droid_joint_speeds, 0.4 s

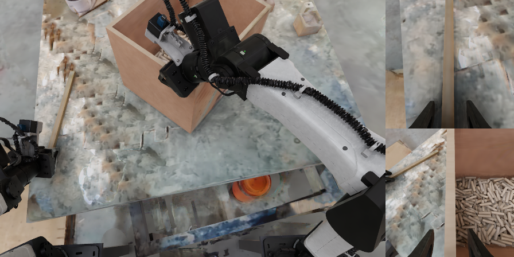R joints 36 105 99 -43 -12 -9, 381 16 236, 40 54 -74, 77 -64 -5, 41. L joints 23 79 17 10 20 23, 282 358 19, 67 -9 -74, -12 -99 2, 39. Camera 45 -10 741, 37 -4 -93, -4 -100 2

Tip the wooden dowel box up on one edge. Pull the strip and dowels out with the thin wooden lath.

[0.00, 0.00, 0.00, 0.00, 0.00, 0.00, 0.57, 0.00, 0.00, 0.00, 0.00, 0.00, 0.00, 0.60]
